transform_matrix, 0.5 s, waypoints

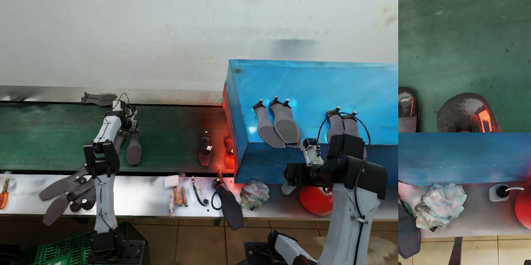R 187 -356 314, 47 -1 -88, -3 -100 0, 92. L 612 383 77, 51 -4 -86, -16 -99 -5, 13. Camera -109 2 856, 67 -1 -75, 0 -100 2
right matrix: 0.883 -0.032 0.468 0.187 -0.030 -0.999 -0.012 -0.356 0.468 -0.003 -0.884 0.314; gripper: 0.092
left matrix: 0.841 -0.164 0.515 0.612 -0.167 -0.985 -0.041 0.383 0.514 -0.052 -0.856 0.077; gripper: 0.013

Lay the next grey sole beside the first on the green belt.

right matrix: 0.883 -0.032 0.469 0.187 -0.030 -0.999 -0.013 -0.356 0.469 -0.003 -0.883 0.314
left matrix: 0.823 -0.311 0.475 0.626 -0.275 -0.950 -0.145 0.367 0.497 -0.012 -0.868 0.018; gripper: 0.000
